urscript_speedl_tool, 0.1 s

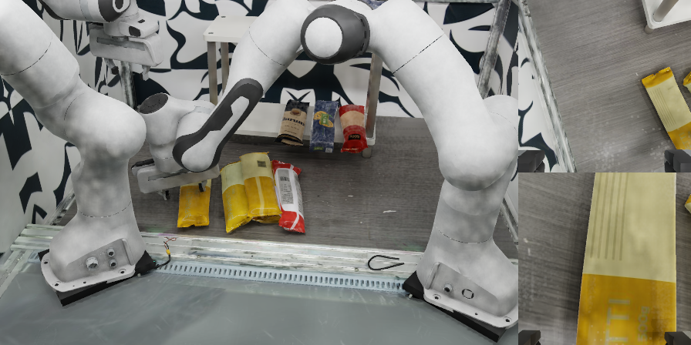R -191 784 1132, 14 97 20, 98 -17 14, 78. L -335 534 1307, 0 100 1, 92 1 -40, 77. Camera 826, 0 54 84, 100 0 0

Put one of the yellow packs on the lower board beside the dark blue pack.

speedl(in_tool([-0.080, 0.047, -0.009, -0.38, 0.14, -0.10]), a=5) # right
rq_move(0) # right
speedl(in_tool([0.000, 0.000, 0.000, 0.00, 0.00, 0.00]), a=5) # left
rq_move(0) # left
